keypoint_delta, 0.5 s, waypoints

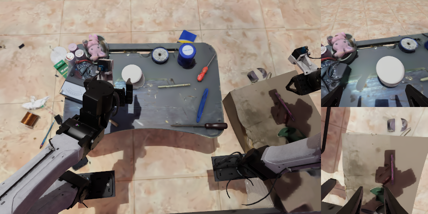R 502 639 252, -3 99 16, 95 -2 32, 33. L -134 588 246, 7 55 83, 100 2 -10, 95. Camera 966, 3 97 26, 100 -3 0

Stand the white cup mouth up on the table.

R585630520514501452501504462 L542559516507457519508457523
